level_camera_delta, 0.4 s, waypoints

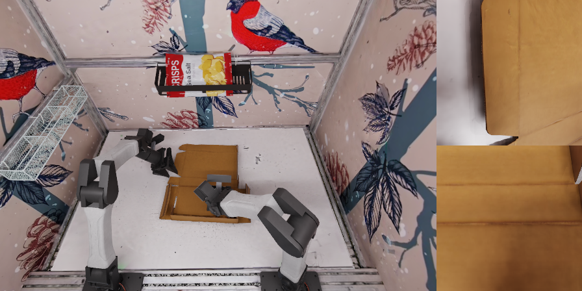R -13 873 409, 4 78 63, 100 0 -6, 41. L -231 845 552, 60 79 13, 80 -60 -5, 54. Camera 887, -1 76 65, 100 2 0

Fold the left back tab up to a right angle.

R506507494496500498501 L492503490502497492501
